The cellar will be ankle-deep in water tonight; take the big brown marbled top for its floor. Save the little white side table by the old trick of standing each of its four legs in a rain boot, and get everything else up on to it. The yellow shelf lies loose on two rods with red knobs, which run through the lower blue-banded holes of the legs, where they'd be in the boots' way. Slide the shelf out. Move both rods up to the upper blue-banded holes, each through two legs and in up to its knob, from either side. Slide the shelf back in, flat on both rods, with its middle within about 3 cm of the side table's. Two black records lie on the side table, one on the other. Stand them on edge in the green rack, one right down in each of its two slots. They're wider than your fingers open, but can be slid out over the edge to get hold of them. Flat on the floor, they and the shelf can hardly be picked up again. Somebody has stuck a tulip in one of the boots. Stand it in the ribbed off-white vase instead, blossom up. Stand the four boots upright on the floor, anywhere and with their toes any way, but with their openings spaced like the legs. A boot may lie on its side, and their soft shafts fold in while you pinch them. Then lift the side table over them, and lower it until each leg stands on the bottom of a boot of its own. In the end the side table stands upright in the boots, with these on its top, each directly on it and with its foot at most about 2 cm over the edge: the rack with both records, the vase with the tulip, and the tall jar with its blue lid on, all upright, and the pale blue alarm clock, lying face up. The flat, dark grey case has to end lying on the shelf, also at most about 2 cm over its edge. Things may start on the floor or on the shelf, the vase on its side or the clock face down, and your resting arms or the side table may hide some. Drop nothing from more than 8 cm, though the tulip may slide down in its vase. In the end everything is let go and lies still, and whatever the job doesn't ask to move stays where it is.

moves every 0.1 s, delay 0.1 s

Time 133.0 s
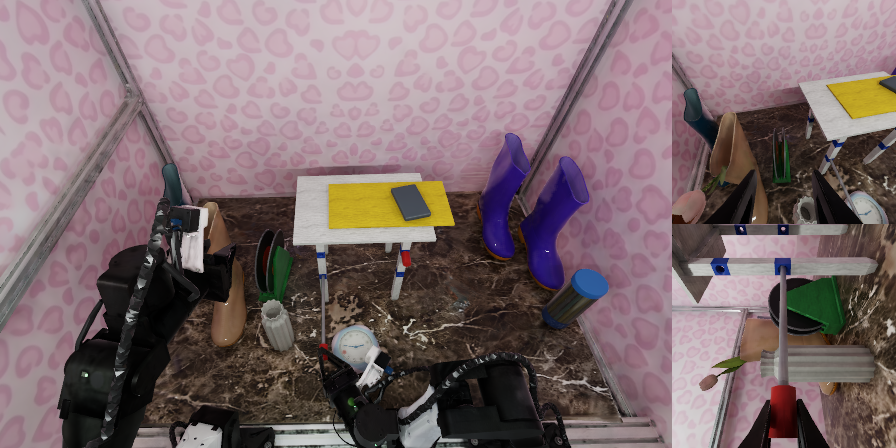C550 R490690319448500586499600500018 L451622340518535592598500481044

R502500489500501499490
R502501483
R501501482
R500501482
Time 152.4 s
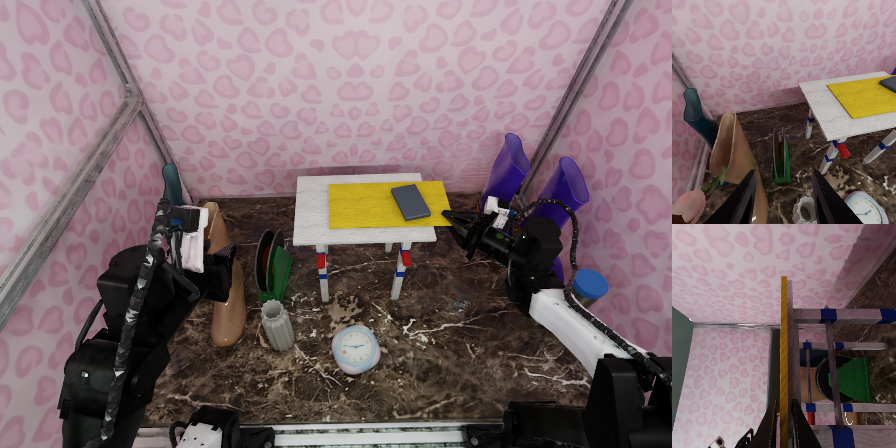C550 R558649379426501568500600499011 L451622340518535592598500481044

R501501501500500500489
R500500501500500500489
R500501500500500500495
R500501500500500500495
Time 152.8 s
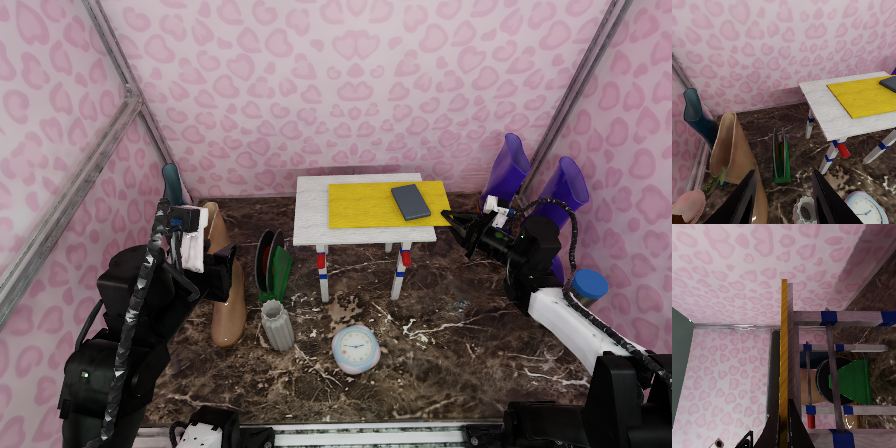C550 R558649380427500568500600500005 L451622340518535592598500481044

R500501500500500500495
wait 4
R504496498499499500495
R507490497498498500495
R518487497
R528485496500499500495
R539486496502501500495
R542486494503501500495
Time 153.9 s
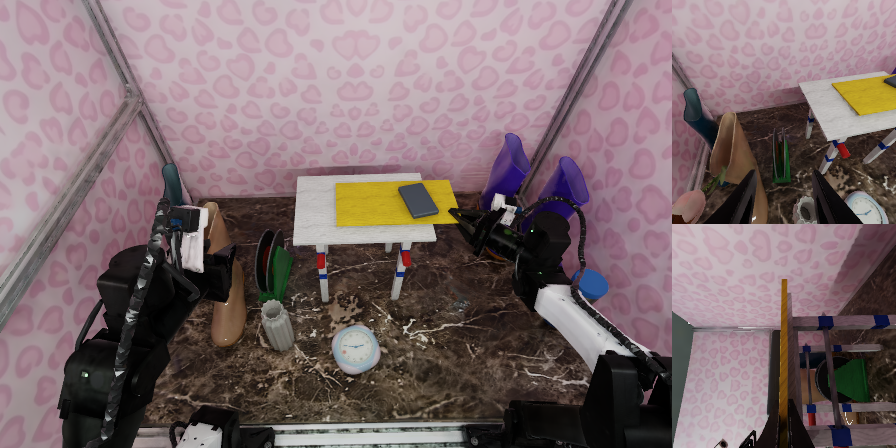C550 R564648381427502568500600497005 L451622340518535592598500481044

R543486493503501499495
R543486494503501499495
R543486494504501499495
R542487495504500499495
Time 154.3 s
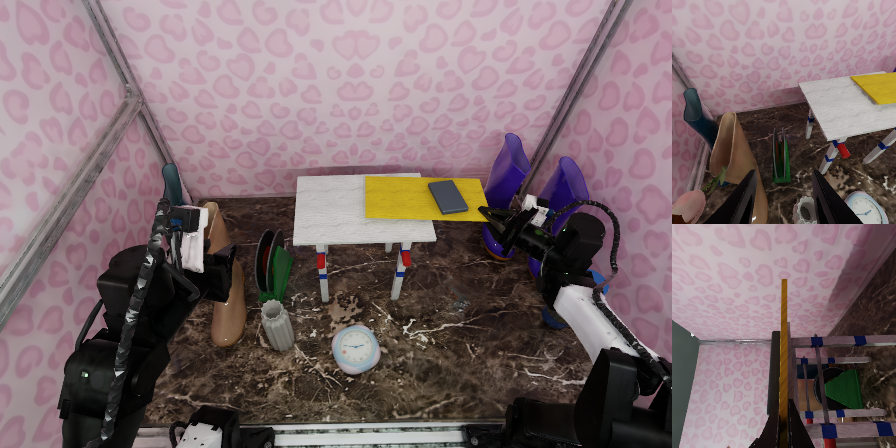C550 R580648381432502574500600496005 L451622340518535592598500481044

R542488496504500499495
R542487496504500498495
R542485495505501498495
R542485495505501498495
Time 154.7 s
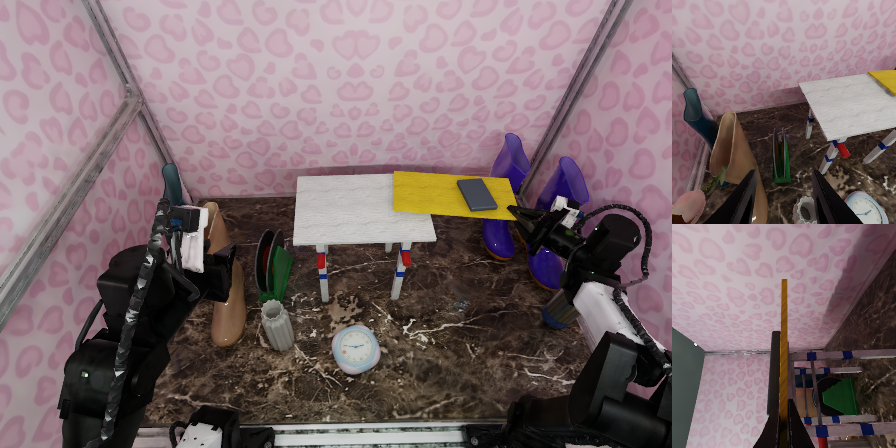C550 R596648382437502577499600496005 L451622340518535592598500481044

R542487496505501497495
R543487497505501497495
R538494497505501496495
R533502496506501495495
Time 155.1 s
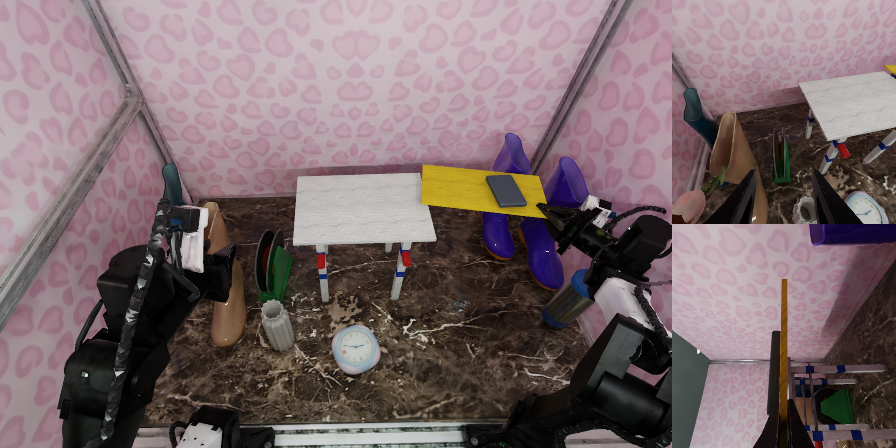C550 R612647382441501581499600498005 L451622340518535592598500481044

R518515496505500496495
R507524496505498496495
R493532494503495497495
R487536493501492499495
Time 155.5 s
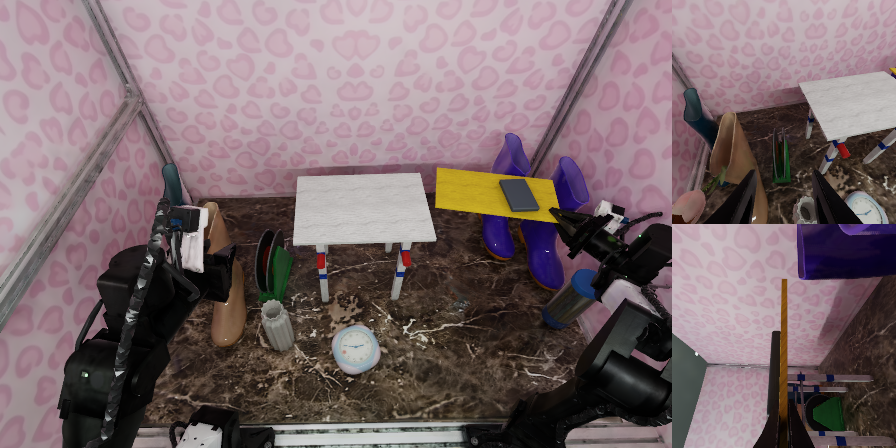C550 R619653383443501582501600500005 L451622340518535592598500481044

R478525493501488499495
R471514493501484499495
R466503494502483499495
R466500494502483499495
